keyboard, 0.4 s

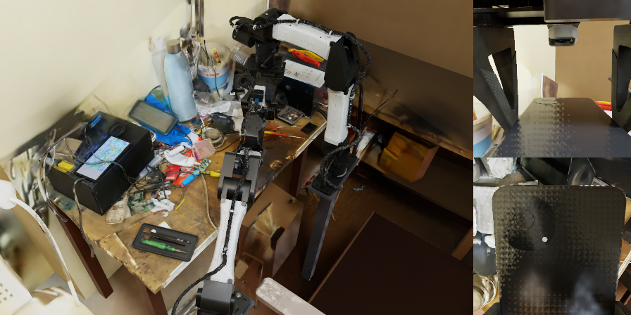R 95 829 1106, 8 97 25, 98 -3 -20, 75. L 83 856 1087, 16 -37 91, 98 -1 -18, 70. Camera 1040, 0 74 68, 100 0 0

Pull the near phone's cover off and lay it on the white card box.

R> d1 x41 L> d5 s1 x1
